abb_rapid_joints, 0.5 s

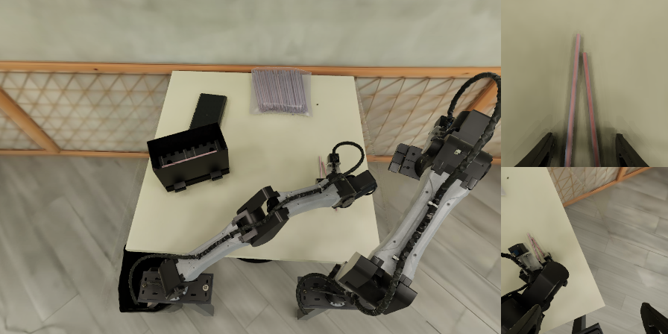R joints -36 76 98 -84 -7 -11, 235 -376 318, 45 -19 -87, -40 -92 -1, 93. L joints -63 154 134 -51 -36 -60, 349 -237 14, 64 3 -77, 5 -100 0, 59. Camera -138 -5 952, 50 3 -86, 3 -100 -1
T_ROB_R: MoveAbsJ [-36.1,76.3,98.5,-83.7,-6.6,-10.7], vmax, fine, tool0;
T_ROB_R: g_MoveTo 93.2;
T_ROB_L: MoveAbsJ [-62.8,153.8,133.7,-51.2,-35.6,-59.6], vmax, fine, tool0;
T_ROB_L: g_MoveTo 58.9;

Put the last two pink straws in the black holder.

T_ROB_L: MoveAbsJ [-62.6,154.7,133.5,-51.0,-37.8,-60.2], vmax, fine, tool0;
